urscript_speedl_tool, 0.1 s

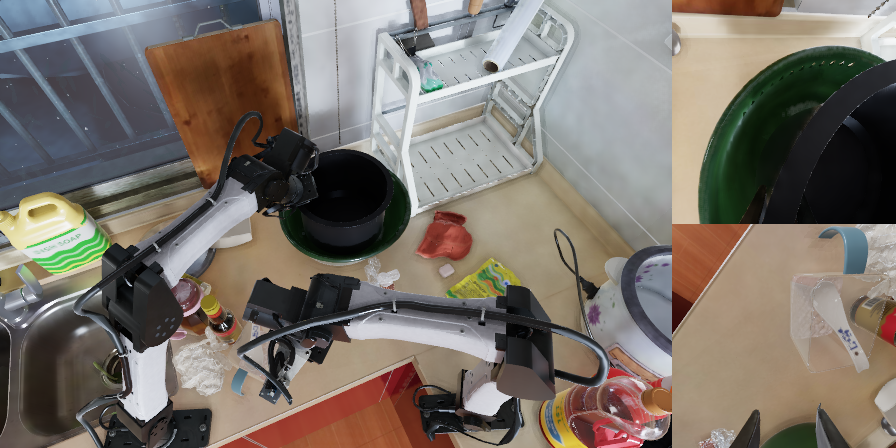R -83 721 224, -26 96 14, -87 -29 41, 34. L -90 689 541, 14 81 56, 94 -29 19, 14. Camera 875, -1 83 55, 100 1 0

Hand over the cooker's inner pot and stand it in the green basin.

speedl(in_tool([0.033, 0.008, 0.003, 0.05, 0.02, -0.07]), a=5) # right
rq_move(165) # right
speedl(in_tool([-0.006, 0.003, 0.012, 0.02, -0.02, 0.00]), a=5) # left
rq_move(255) # left
